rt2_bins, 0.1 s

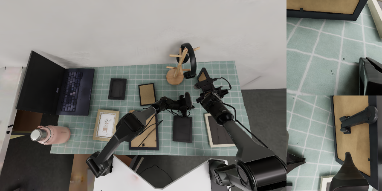R 372 -279 159, 40 -34 -85, 23 -86 45, 47. L 326 -213 11, 2 -84 -54, -98 -12 14, 0. Camera 153 8 893, 27 10 -96, 4 -100 -9

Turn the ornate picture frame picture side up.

0 128 128 128 128 128 128 136 128 128 128 128 128 128 255
